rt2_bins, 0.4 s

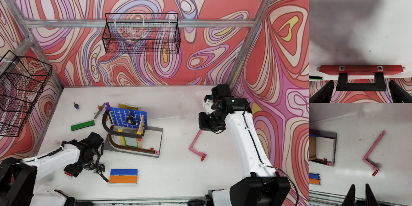R 280 -275 220, 28 18 -94, -1 -98 -19, 13. L 205 317 38, 21 54 -82, -93 36 -1, 85. Camera -120 -59 872, 64 -1 -77, -1 -100 0

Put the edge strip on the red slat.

0 128 128 128 128 128 128 214 126 124 138 128 128 128 0
